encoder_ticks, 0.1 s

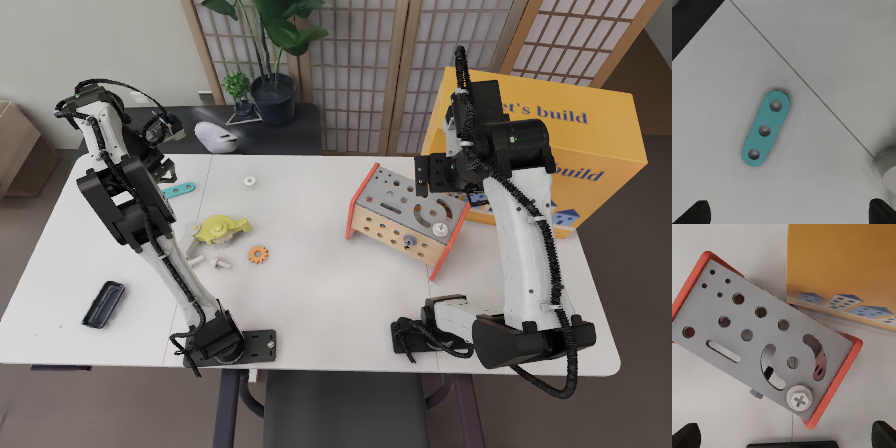R joints 4 65 91 -90 3 6, 209 -223 302, 45 -2 -89, -3 -100 1, 94. L joints 27 123 118 -78 14 74, 412 398 141, 22 -16 -96, -73 -68 -5, 86. Camera -197 3 862, 51 -3 -86, -6 -100 -1
2099,2784,3083,1026,2085,2111,94,2358,3448,3390,1164,2207,2892,86

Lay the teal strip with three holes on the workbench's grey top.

2093,2776,3082,1003,2077,2096,94,2368,3615,3558,1087,2199,3091,81
